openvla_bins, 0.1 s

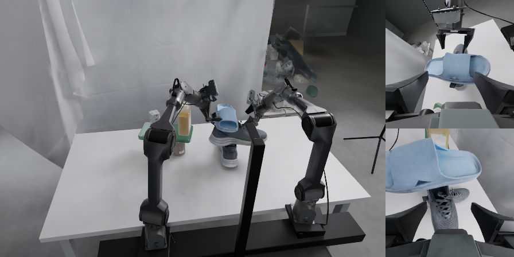R 258 -49 1310, -58 50 65, 27 -63 73, 105. L 105 -87 1221, 70 28 66, 15 84 -52, 100. Camera 932, 0 -83 -56

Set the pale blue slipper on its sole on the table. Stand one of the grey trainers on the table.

128 127 128 128 129 129 255 128 128 128 128 128 128 242
